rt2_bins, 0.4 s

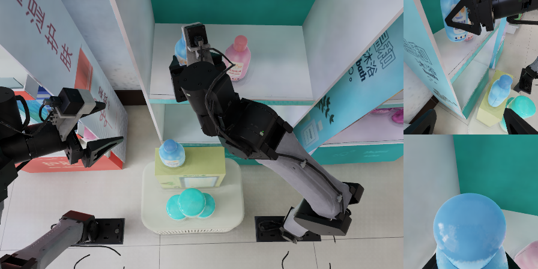R 333 -3 474, 91 26 -31, 27 -96 -1, 54. L 200 160 443, 44 -78 -43, -87 -50 1, 82. Camera -11 -11 955, 34 -3 -94, -1 -100 3

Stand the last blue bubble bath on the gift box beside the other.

0 86 114 121 128 129 154 164 128 128 128 128 128 128 28
